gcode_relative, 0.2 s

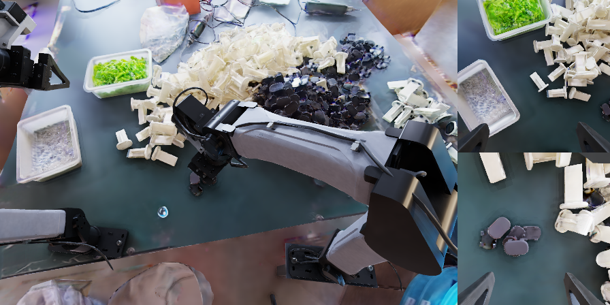R 212 -8 108, 26 19 -95, 81 -57 11, 80. L 274 347 302, 46 -3 -89, -3 -100 2, 92. Camera -50 -91 632, 48 8 -87, 9 -99 -4

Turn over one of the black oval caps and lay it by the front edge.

T1 G91 G1 X-0.4 Y2.8 Z-6.4 A-1.1 B0.2 C0.3 S79.5
